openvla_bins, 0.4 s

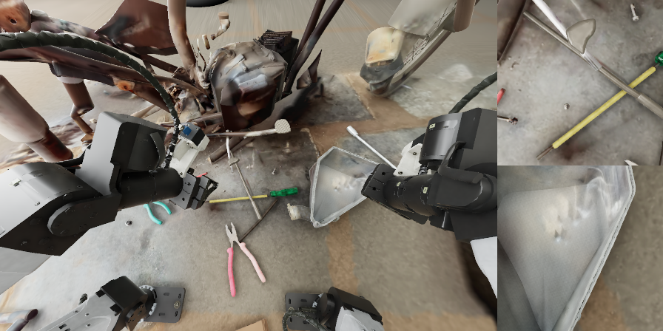R 285 55 376, 25 10 96, 83 49 -26, 40. L -110 31 398, 38 -1 92, 85 40 -35, 73. Camera 560, -2 -52 -86

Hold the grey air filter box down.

135 138 149 133 145 156 109 165 149 143 142 156 151 197
